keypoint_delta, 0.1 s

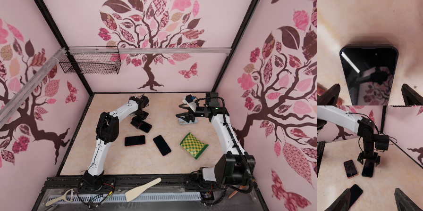R 122 590 448, -88 35 31, 34 1 94, 65. L -136 845 526, -1 100 -1, 51 1 86, 92. Camera 877, 0 77 64, 100 0 0

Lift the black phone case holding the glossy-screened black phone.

R500499500499500496502499505 L502516499502501499498498491
